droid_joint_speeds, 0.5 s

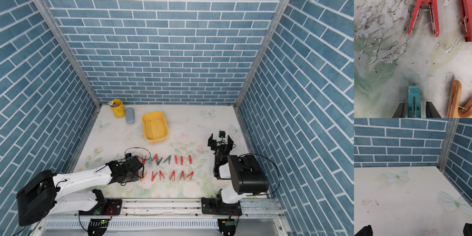R joints 1 89 10 71 13 -4, 359 -341 128, 97 -22 -13, -20 -97 11, 92. L joints -51 70 29 -37 -14 -58, 156 176 24, 31 0 -95, 12 -99 4, 23. Camera -127 -67 879, 64 -1 -77, 0 -100 1

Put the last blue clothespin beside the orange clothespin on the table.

[0.00, 0.00, 0.00, 0.00, 0.00, 0.00, 0.00, -0.01, 0.00, -0.01, 0.00, -0.01, -0.01, 0.74]
